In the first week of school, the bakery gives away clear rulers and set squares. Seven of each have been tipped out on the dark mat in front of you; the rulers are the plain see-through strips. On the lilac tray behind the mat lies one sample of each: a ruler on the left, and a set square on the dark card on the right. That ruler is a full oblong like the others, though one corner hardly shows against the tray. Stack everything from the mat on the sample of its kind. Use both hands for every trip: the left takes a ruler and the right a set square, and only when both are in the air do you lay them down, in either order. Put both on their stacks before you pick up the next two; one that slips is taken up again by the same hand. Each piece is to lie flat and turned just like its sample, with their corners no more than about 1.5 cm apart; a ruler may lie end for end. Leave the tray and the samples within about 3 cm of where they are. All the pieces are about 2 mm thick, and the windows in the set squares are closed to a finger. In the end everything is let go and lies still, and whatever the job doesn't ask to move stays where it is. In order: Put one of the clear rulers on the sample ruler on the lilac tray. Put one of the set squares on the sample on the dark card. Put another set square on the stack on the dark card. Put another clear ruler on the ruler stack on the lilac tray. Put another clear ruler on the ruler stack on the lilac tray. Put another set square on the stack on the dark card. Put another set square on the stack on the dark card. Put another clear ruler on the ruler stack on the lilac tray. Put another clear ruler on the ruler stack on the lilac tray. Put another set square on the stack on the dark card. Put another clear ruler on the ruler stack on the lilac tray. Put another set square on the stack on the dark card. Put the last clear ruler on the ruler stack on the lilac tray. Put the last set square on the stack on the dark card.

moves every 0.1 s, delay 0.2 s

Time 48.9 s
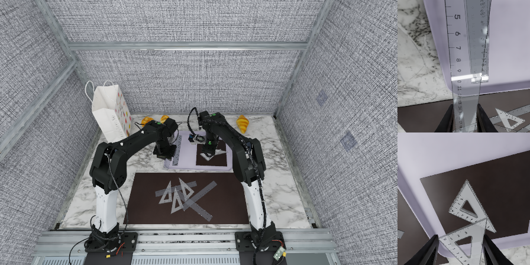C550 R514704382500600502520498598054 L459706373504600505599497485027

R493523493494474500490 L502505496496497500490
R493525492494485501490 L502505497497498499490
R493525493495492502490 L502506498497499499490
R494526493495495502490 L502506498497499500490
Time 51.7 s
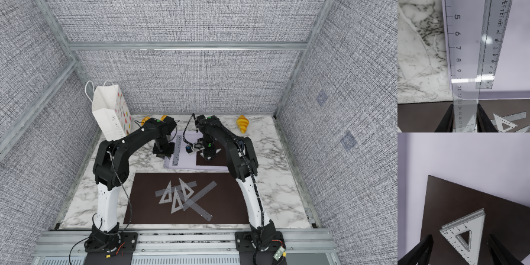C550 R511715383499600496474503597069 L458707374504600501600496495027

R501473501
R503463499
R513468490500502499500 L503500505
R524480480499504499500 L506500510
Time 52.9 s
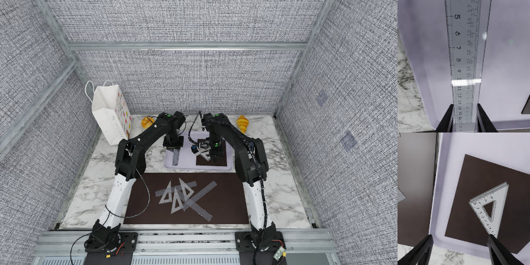C550 R518705375500600493478507597069 L468713388504600502600496493027

R503491503504501501500 L498505499
R503491503503501501500 L499504500
R502494503 L499503500
R501499501 L499502500
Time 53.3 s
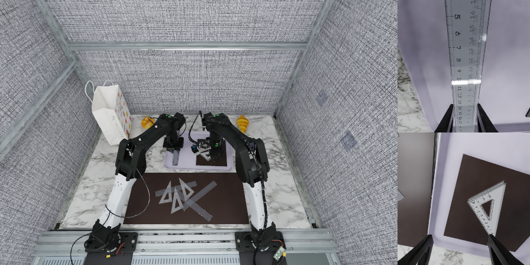C550 R519704375499600495478504597069 L468715388504600501600496493027

hold
hold
hold
hold
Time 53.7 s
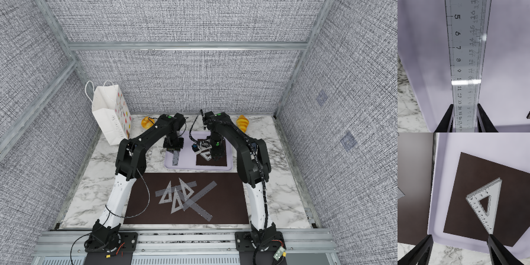C550 R519702376499600497478503598069 L468716388504600501600496493027

L499497501
L499496502
L500495502
L500494501
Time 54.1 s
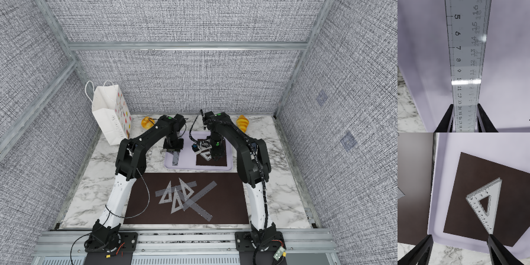C550 R519702376499600497478503598069 L468717387504600500600496493027

L500495501
L500495501
L500495501
L500496500
L500497500
hold
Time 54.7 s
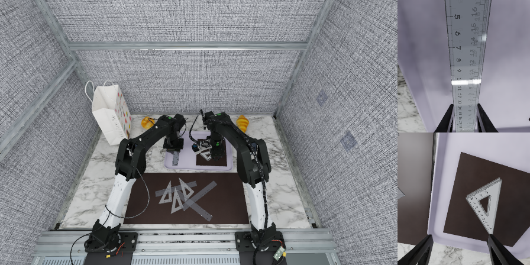C550 R519702376499600497478503598069 L468717387504600501600496493027

hold
hold
hold
L500501500499500501518
L500501500499500500518
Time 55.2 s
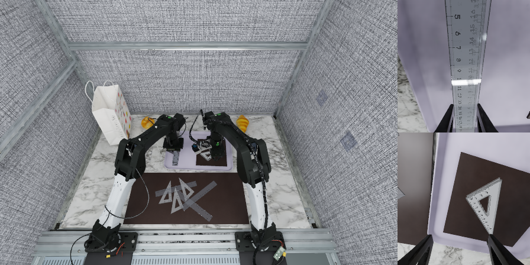C550 R519702376499600497478503598069 L468716387504600502600496493027

L500501500499500500513
hold
hold
hold
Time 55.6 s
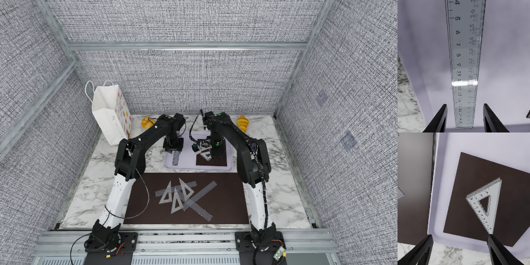C550 R519702376499600497478503598069 L468716387505600502600496493043

R501501501500504500500 L500503500
R501501501500508500500 L499504499
R502502501500524500500 L499505499
R504503502500540499500 L500505499
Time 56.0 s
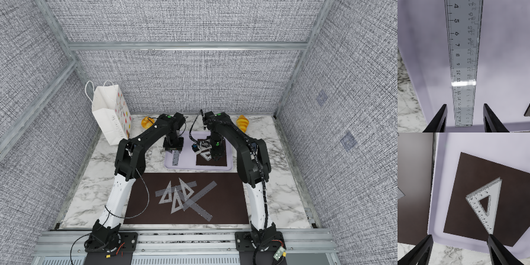C550 R519702376499600497479503598069 L468715388505600502600495493043

R507504503500556499500 L500499499
R509505502499566499500 L500493499
R511505502499572499500 L500476498
R510504503500575499500 L500462497
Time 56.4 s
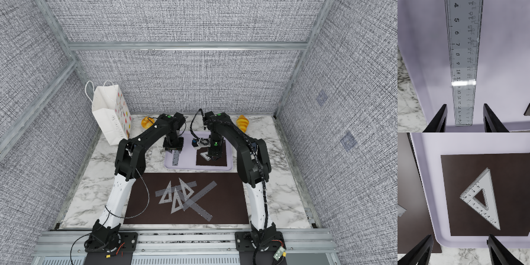C550 R520703377499600497515503599069 L468714388505600502600495493043

R510503504500576499500 L506465483500506502500
R509501504501577499500 L512477467499511503500
R509501504501577499500 L523492441499521504500
R510501504501578499500 L537489429504528502500
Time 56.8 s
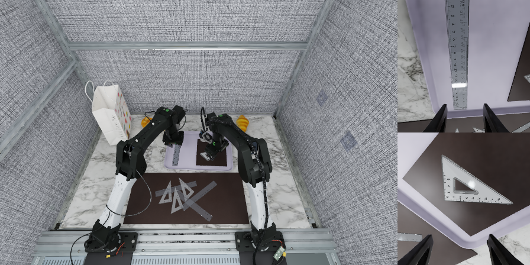C550 R522705377499600496575503566069 L470704388506600504599494491043

R510501504501578500500 L546483428510533498500
R510501504501578500500 L552481435515535495500
R510502504501577500500 L551486439515535494500
R508501504502576500500 L548492439514534494500
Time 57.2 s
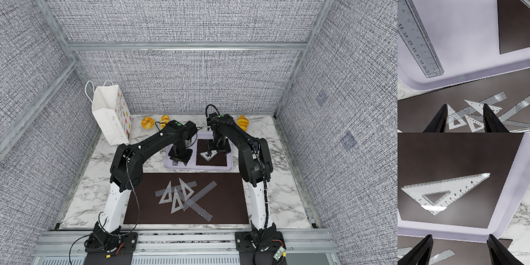C550 R524706378499600497600501500069 L481705361502600498593497463043

R507501504502564500500 L544504444512531494500
R506500503502553500500 L540512449511528494500
R505499503502535500500 L528523469510519494500
R505498502502522500500 L520529487509512494500
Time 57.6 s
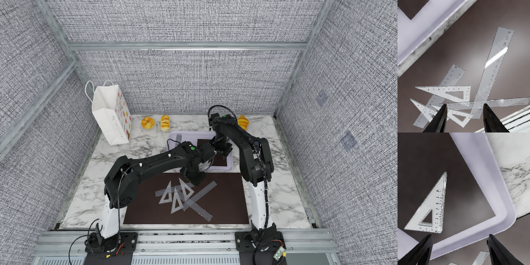C550 R526707379498600497578500438069 L496705337506600503573498431043

R504498501502512499500 L511526503508505494500
R503498501501507499500 L509521511507501494500
R503498501502504499500 L508515510506501495500
R503498501502503499500 L506511509505500497500
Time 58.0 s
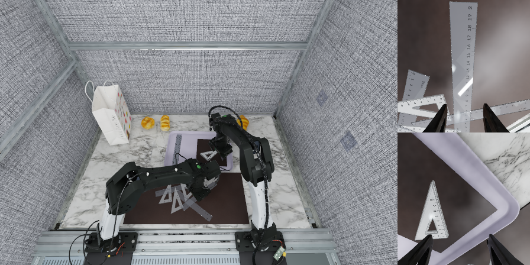C550 R527708380498600498563500422069 L501715328508600505562499422043

R503498501 L503508507504500498500
R503497501 L501507506504500500500
R502495502 L499507505503500500500
R501495501 L498507505
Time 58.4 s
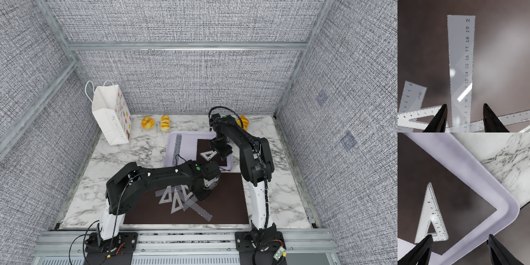C550 R527708379499600498560499420069 L503716329512599507562498421043

R501494501 L498507504
R500495501 L498506504
R500497500 L499503503
L500501502
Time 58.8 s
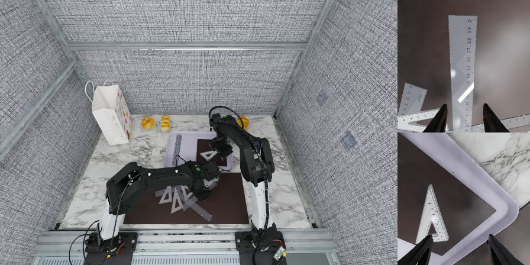C550 R528708380499600499560500420069 L503717330512599508562499421043

hold
hold
hold
hold
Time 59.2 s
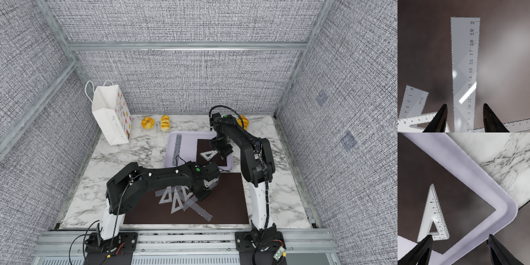C550 R528707380499600500560501420069 L503718331512599510562500421043

L499505500
L499510500
L499512500
L500512501
L502507502
L502506502
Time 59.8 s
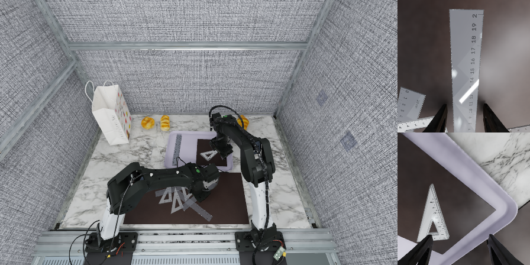C550 R528707380499600500560501420069 L502720330511599509562500421043

L502506502500500500474
L502506502500500500474
L501506500500500500486
L500506499499500500491
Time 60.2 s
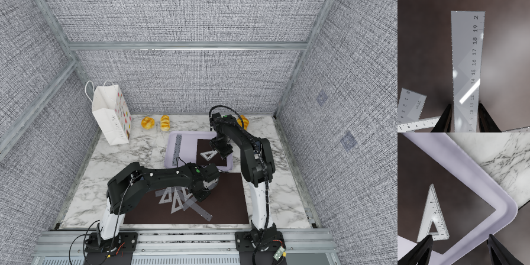C550 R528707380499600500560501420069 L502720331512599510562501421029

L500506499499500500491
L500506499499500500491
L500500500
L501494499
L500476500
L499457501
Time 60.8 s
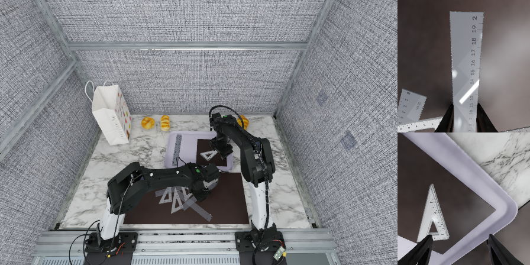C550 R528707380499600500560501420069 L502720331512599510562501421027

R500495500 L490451512500494499490
R500490500 L479451521501488498490
R499484500 L457462537501478498490
R499479499 L444470550501470498490
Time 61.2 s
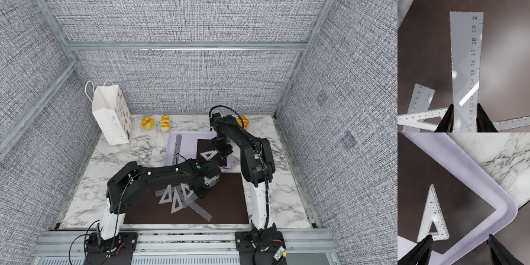C550 R528707380499600500560500420069 L502715333511599510563501423027

R489481488500495501500 L435478558502464498490
R480487475500491500500 L433483559502463498490
R464490455499483500500 L435484557503463498490
R449494439499476500500 L438482557504464498490
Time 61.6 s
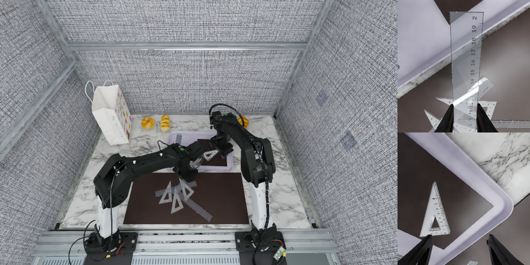C550 R527704379499600500561501420069 L483710351507599513584501446027

R441496433500472501500 L449482549504469498490
R440497434501472501500 L460482543505474498490
R441497436502473502500 L480485526504483498490
R442498437502473502500 L492489512502490499490
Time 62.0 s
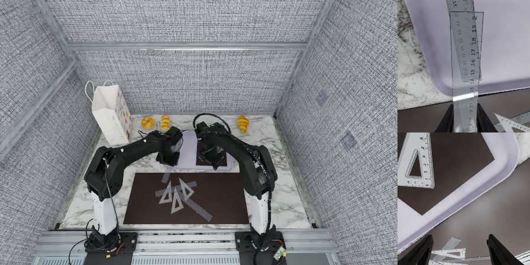C550 R512702358500600497578498438069 L462709369502599516598501480027

R443499435501473502500 L501491503501496499490
R443499435501474501500 L503489502
R447507438501476501500 L503489502
R450516442500478501500 L503489502
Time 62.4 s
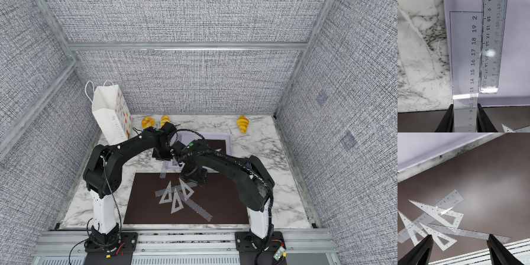C550 R492701336500600498594500466069 L458709373501598518599501490027

R463529461500486500500 L504488502
R474543477500492499500 L503490501
R486545491 L501493500
R493542498 L500496498
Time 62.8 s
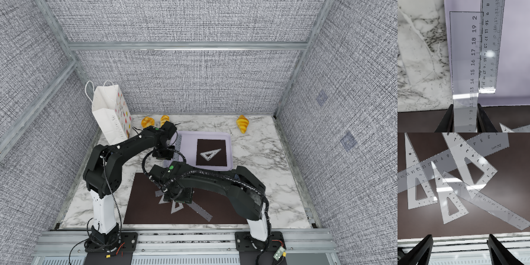C550 R478705317498600499600502492069 L458707374501598519600500491027

R494529502 L501496499
R494520502 L501496500
R495514502 L501496500
R498512500 L501496501
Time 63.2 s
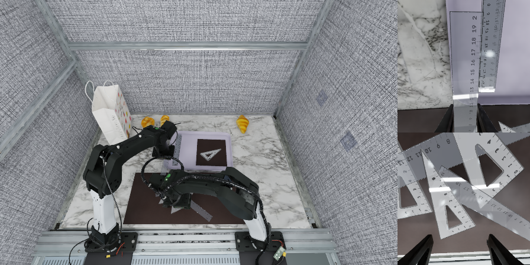C550 R476714316499600498600501493069 L458707374501598518600501492027

R500512500 L501497501
R501512499499501497500 L501497501
R502511499499501497500 L501497501
R502511499499501497500 L500497501
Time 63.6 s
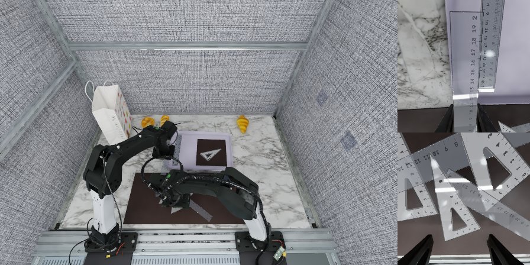C550 R475715316496600499600504493069 L458707373501598518600501491027

R502510499 L500497501
R501506499 L500497501
R501502499
hold
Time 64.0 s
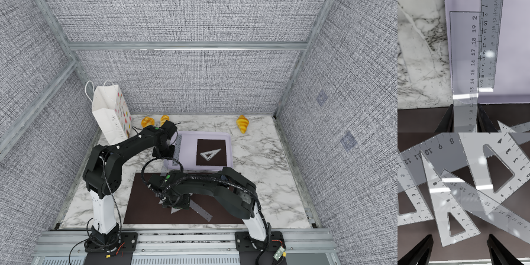C550 R476717316499600498600501492069 L458706373501598519600500491027

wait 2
R499504498
R497509496500499500500
R497512497
R498513497
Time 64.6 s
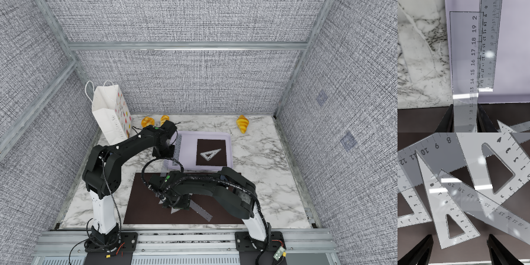C550 R476718316499600499600501492069 L458706374501598519600500491027

R498508499
R500508499
R500508499500499499474
R500508498500499499474
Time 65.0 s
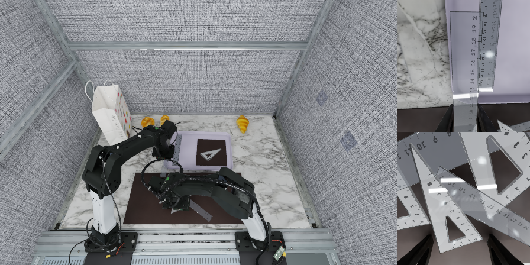C550 R476720315499600498600501492069 L458706374501598519600500491027

R500508498500499499485
R500508498500499499489
R500508498499499499489
R500507498499500499489
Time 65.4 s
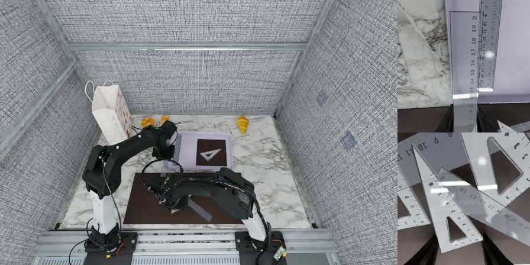C550 R475720315499600499600501492054 L458706374501598519600500491027

R500502498
R500496498
R501477499
R500459500
R506454514499507500490 L503501505
R514455527499514501490 L505501511
R530466548499526501490 L514502531499499500490
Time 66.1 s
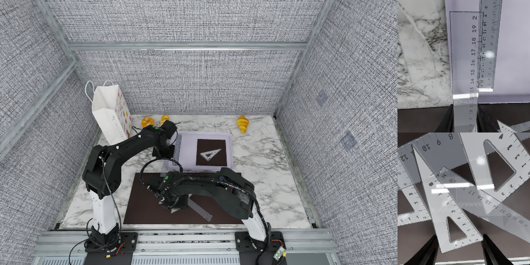C550 R475716316500600499600500492054 L458706374502598519600500491027

R540472566498536502490 L520509546497498502490
R542475576499541504490 L522518551495498503490
R539476577499543505490 L517522545493498504490
R537478576499543505490 L505526523491498505490
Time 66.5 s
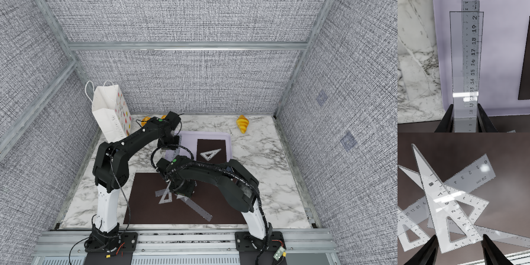C550 R484712332502600497594497465054 L466701388505596526600497491027

R536484574498543504490 L497529506491498505490
R539491572497543504490 L489533490490499505490
R540492571496543504490 L490533490492499504490
R535491561497538504490 L492532493494499503490
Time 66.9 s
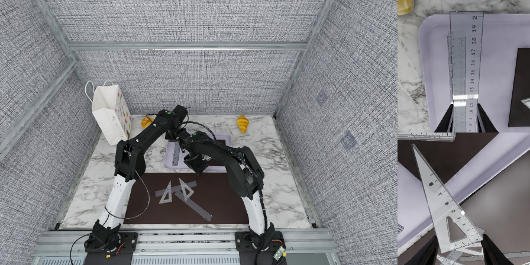C550 R498709360497600499568501427054 L471705399504597525600498492027

R528490552497534504490 L494529496495499502490
R517497527497522503490 L495523499497499501490
R507505510497513502490 L496521499497499501490
R501506497497506502490 L495522497496499502490
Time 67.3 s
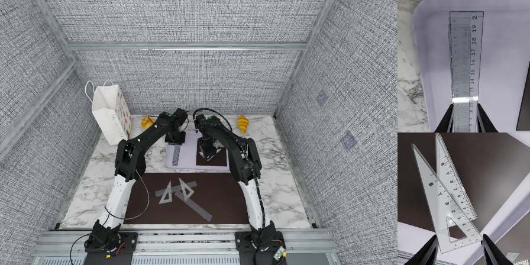C550 R510710383495600501533503406054 L470709398502598522600499492027

R499506497498503502490 L495521497496499502490
R499503498499502502490 L495521497496499502490
R498501500 L494521496496499502490
R498499500 L494521496496499502490
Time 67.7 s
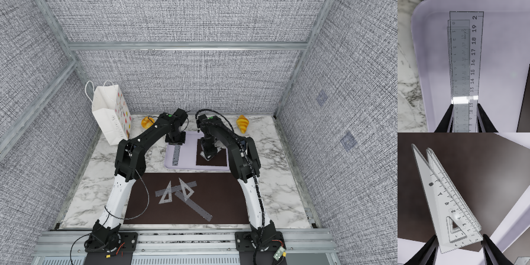C550 R512714384495600499526500404054 L471710398503597522600499492027

R498498500 L494520495496499502490
R499497499 L495518496496499502490
R499496499 L495517496496499502490
R499496499 L495514497496499502490
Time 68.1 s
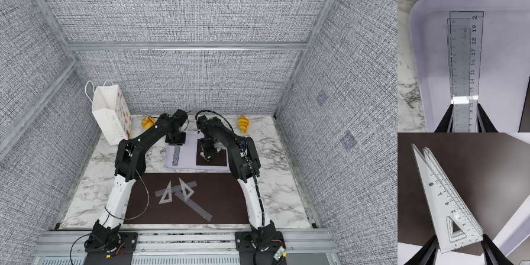C550 R512715384495600499526501403054 L470711398503598522600499492027

R499495499 L495514497497499501490
R499495499 L496511497497499501490
R499495499 L499505498
R500495499
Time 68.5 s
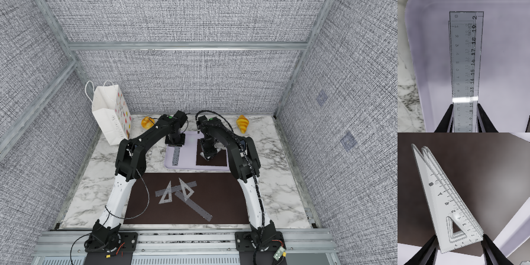C550 R511716384494600499526501403054 L469714397501598520600500493027

R500495499 L502497501
R500495500 L502495501
R500496500 L502495501
R500496501 L502496501
